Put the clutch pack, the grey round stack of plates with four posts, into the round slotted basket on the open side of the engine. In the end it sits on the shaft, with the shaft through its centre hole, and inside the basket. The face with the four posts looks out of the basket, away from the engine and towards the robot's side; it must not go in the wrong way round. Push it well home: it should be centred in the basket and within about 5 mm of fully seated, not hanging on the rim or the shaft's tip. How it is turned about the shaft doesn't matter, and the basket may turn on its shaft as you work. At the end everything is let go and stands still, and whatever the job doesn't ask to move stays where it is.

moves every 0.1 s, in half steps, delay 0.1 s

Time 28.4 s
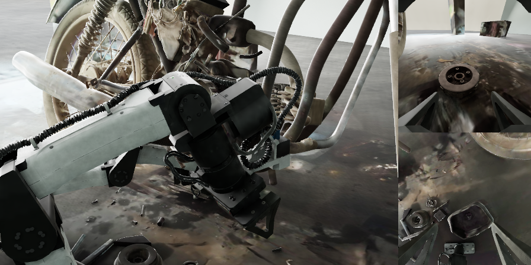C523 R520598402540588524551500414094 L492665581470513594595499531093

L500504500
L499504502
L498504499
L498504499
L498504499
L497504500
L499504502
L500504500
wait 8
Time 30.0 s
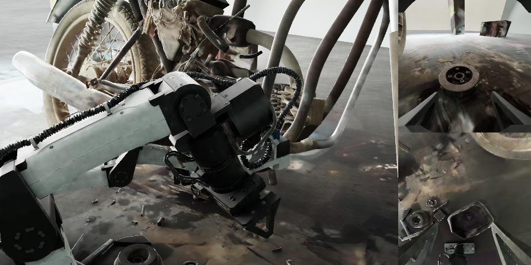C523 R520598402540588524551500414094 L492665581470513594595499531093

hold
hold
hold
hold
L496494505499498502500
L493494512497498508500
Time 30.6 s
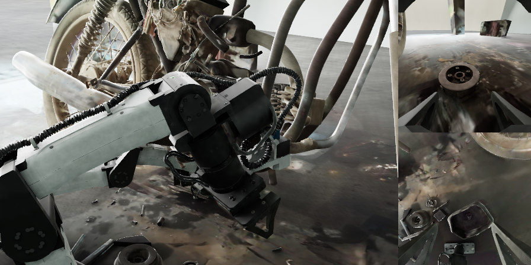C523 R520598402540588524551500414094 L491665581470513594595499531093

L488496518495496506500
L481500523493494505500
L478504528490494503500
L478506528489494501500
L484508520487496500500
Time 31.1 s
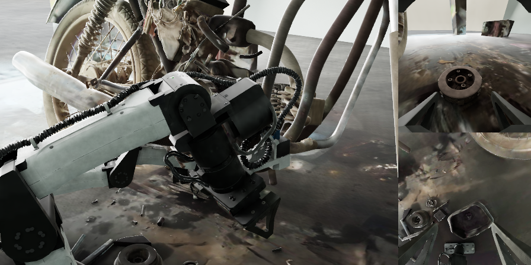C523 R520598402540588524551500414094 L488665586466514593594500534093

L489510514486498499500
L491510511484498498500
L491510511485498496500
L492504514487498494500
L489506517485498496500
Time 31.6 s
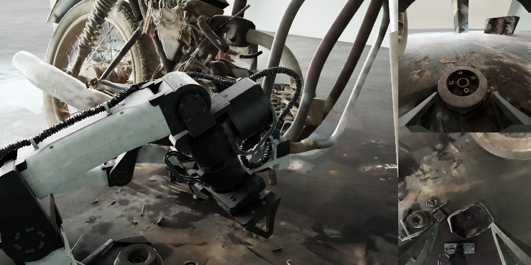C523 R520598402540588524551500414094 L487666587465516592593500536093

L490504515485498496500
L492506514485498496500
L495504509487500497500
L496504505487500497500
L496504505487500497500
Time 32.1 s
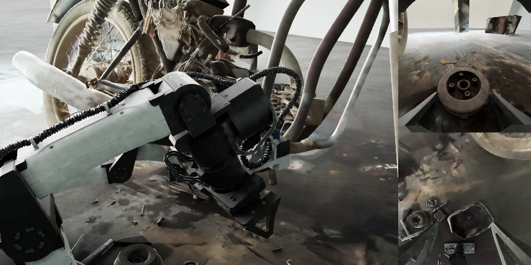C523 R520598402540588524551500414094 L486666588464516592593500536093

L496504505487500497500
L496504505487500497500
L496502505490500497500
L498500503494500498500
hold
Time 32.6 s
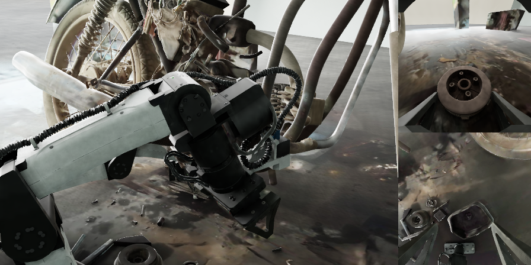C523 R520598402540588524551500414094 L486667589464522591593501537093

L503496500
L504496498
L504496498
L504496498
L504496498
L501496498
L501496498
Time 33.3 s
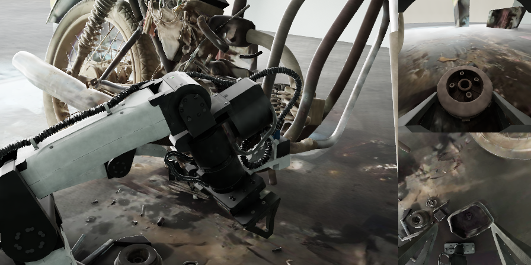C523 R520598402540588524551500414094 L486667589464523590593501537093

L501496498
L501496498
L501496498
L501496498
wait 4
L500496500503500500487
L499496502503500500487
L499496502503500500489
L499498502502500501489
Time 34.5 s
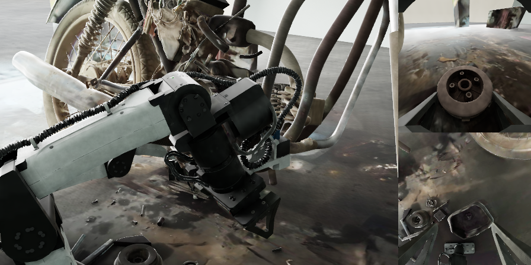C523 R520598402540588524551500414094 L486667589464523591593501537093

L500498500500500500489
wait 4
L502496497502500501490
L505496494503500502490
L507492491508502503490
L512492489510502503490
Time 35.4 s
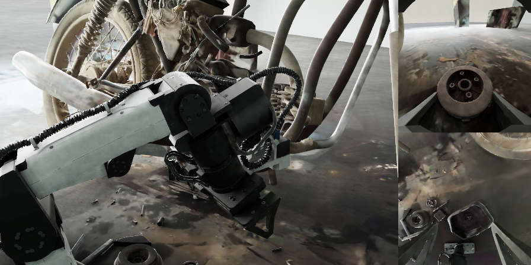C523 R520598402540588524551500414094 L486667589464523590593502536093

L514490483513504506490
L519486477516506505490
L523484467516506505490
L526482464518508507490
L527478460519508508490
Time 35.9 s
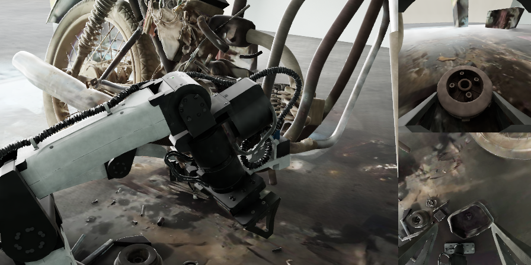C523 R520598402540588524551500414094 L487667587465522591594501535093

L529476454521510509490
L530476450520510511490
L530478450518512509490
L527478453517510508490
L523480462514508508490
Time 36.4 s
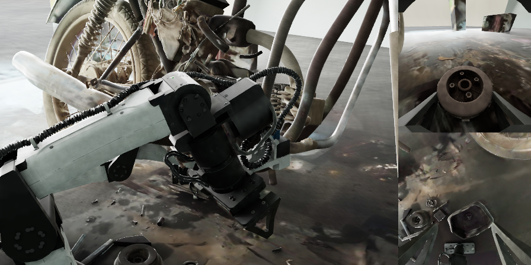C523 R520598402540588524551500414094 L491667581470518594595501530093

L516480470514506508490
L509480479514504508490
L507480482515504507490
L508478481515504507490
L508480481514504508490
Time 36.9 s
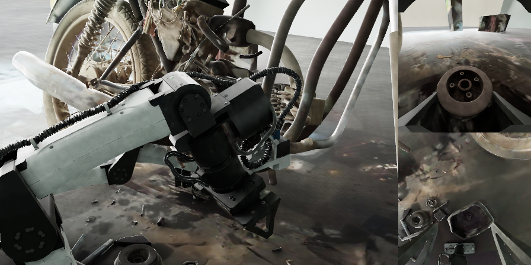C523 R520598402540588524551500414094 L493667578472518594596501528093

L507480482514504508490
L504480488515502507490
L502480491515502507490
L502480491515502507490
L502480491515502507490
